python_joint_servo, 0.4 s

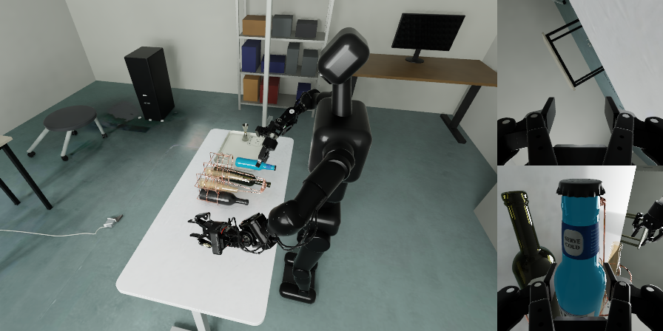R joints 41 -41 21 95 -48 24 -5, 334 -68 135, 25 79 -55, -1 57 82, 54. L joints -47 48 7 -72 11 21 -30, 504 382 136, 95 -9 -30, -23 47 -86, 57. Camera 101 954 1020, 21 -74 -64, -96 -27 0
right.servo_j([0.711, -0.708, 0.359, 1.657, -0.836, 0.424, -0.091])
right.gripper.move(0.054)
left.servo_j([-0.816, 0.835, 0.127, -1.255, 0.198, 0.364, -0.532])
left.gripper.move(0.057)

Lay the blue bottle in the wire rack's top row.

right.servo_j([0.777, -0.595, 0.358, 1.443, -0.860, 0.516, -0.034])
right.gripper.move(0.013)
